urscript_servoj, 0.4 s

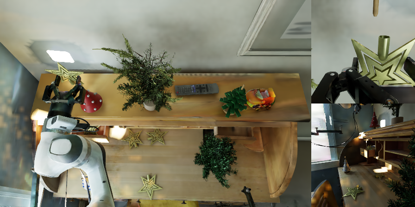R joints 67 16 -31 -81 -97 150 105, 665 485 688, 99 12 4, -12 99 -2, 70. Camera 295 53 1413, 40 12 -91, 20 -98 -4
servoj([1.1760, 0.2708, -0.5441, -1.4114, -1.6916, 2.6203, 1.8261])
rq_move(40)

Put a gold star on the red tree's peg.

servoj([1.1332, 0.2628, -0.5624, -1.4193, -1.7510, 2.7546, 1.8824])
rq_move(165)
